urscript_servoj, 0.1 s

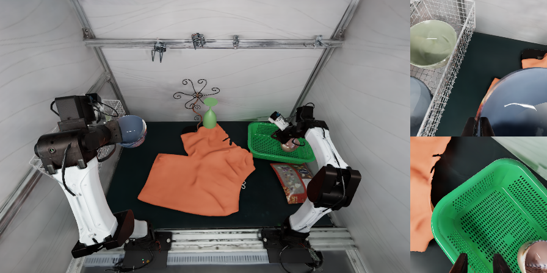R joints -9 99 94 -52 -23 -44, 437 -312 226, 54 30 -78, 62 -77 14, 26. L joints 12 81 136 -94 -2 -1, 250 371 461, 74 19 -64, 25 -97 0, 7. Camera -130 64 877, 65 -2 -76, -1 -100 1
servoj([-0.1636, 1.7320, 1.6368, -0.9154, -0.3966, -0.7696]) # right
rq_move(185) # right
servoj([0.2166, 1.4149, 2.3701, -1.6465, -0.0276, -0.0091]) # left
rq_move(236) # left

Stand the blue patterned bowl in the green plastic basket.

servoj([-0.0111, 1.5983, 1.5517, -0.9885, -0.4376, -0.8275]) # right
rq_move(184) # right
servoj([-0.0492, 1.2905, 2.0388, -1.4215, -0.0517, 0.0040]) # left
rq_move(255) # left
